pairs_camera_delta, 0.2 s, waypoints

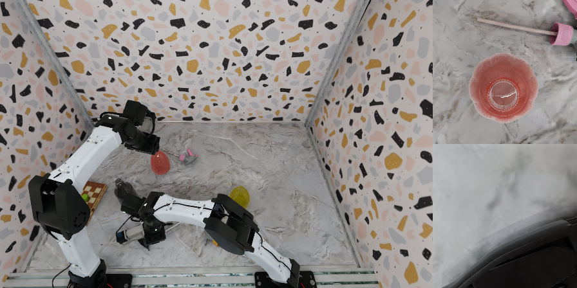R -234 341 825, -24 70 67, -40 -70 60, 30. L -255 11 874, 10 25 96, 96 21 -16, 60. Camera 874, 1 -65 -76

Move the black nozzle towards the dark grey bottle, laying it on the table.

R: position x=+4 y=+5 z=+3 rotation rx=-0.3 ry=+0.6 rz=-0.5 grip=+12 | L: grip=+1
